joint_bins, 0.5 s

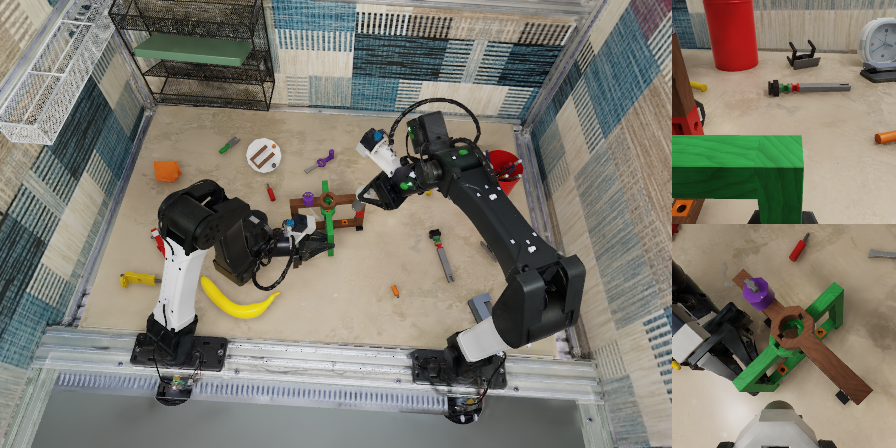R joints 22 85 79 -52 -32 -20, 303 -83 233, 20 65 -73, 81 -53 -26, 36. L joints -31 124 28 88 49 8, 263 -3 68, 16 -98 -9, -99 -17 0, 14. Camera -184 -28 946, 49 1 -87, 6 -100 2

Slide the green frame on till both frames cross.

128 128 128 128 128 128 0 128 128 132 124 127 128 0
